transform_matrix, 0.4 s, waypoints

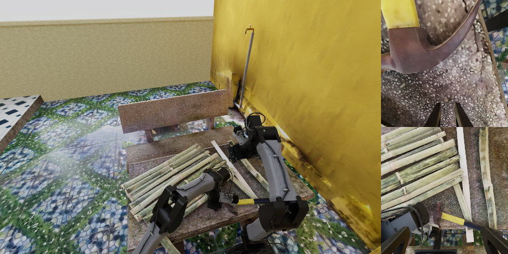R 271 -305 309, 47 -1 -88, -2 -100 0, 92. L 217 -192 26, -7 -16 -98, -91 41 0, 19. Camera -226 77 901, 78 -23 -59, -29 -96 0
right matrix: 0.882 -0.016 0.471 0.271 -0.015 -1.000 -0.006 -0.305 0.471 -0.002 -0.882 0.309; gripper: 0.092
left matrix: -0.405 -0.911 -0.074 0.217 -0.898 0.412 -0.157 -0.192 0.174 0.002 -0.985 0.026; gripper: 0.019

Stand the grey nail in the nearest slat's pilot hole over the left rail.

left matrix: -0.403 -0.912 -0.077 0.218 -0.899 0.410 -0.156 -0.190 0.173 0.006 -0.985 0.018; gripper: 0.018
